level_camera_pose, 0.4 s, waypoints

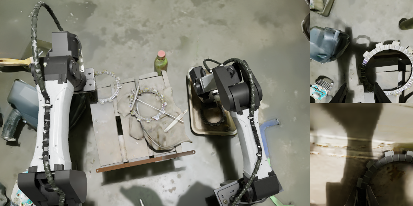R 266 1074 321, 37 93 3, 11 -1 -99, 15. L -218 724 271, -5 97 22, 99 2 13, 41. Camera 1094, 1 96 28, 100 -1 0
R566769330537593503511499401015 L446681318495597522599502513041

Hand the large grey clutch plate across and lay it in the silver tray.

R567769329538592502511498401000 L446681318495597522599502513042
